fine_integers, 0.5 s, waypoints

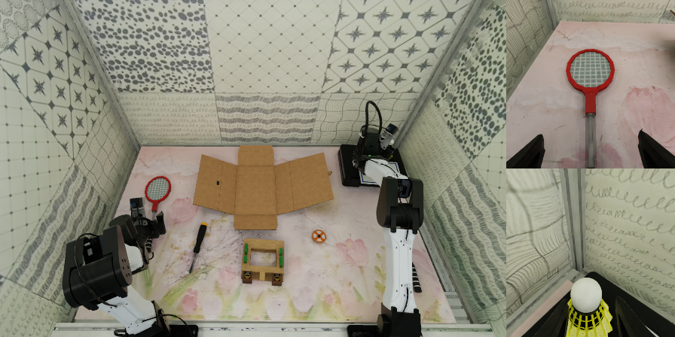R 643 -481 114, 55 -78 -28, -81 -58 4, 44. L 360 419 57, 88 9 -46, 10 -99 0, 87. Camera -109 49 882, 64 1 -77, 0 -100 0
64321,-48123,11386,19167,-9478,14082,4427,35982,41929,5658,-26363,-1379,-16086,8707

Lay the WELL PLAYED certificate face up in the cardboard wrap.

64719,-47721,12986,18929,-9694,14627,4540,35926,41950,5558,-26361,-1366,-16097,8714
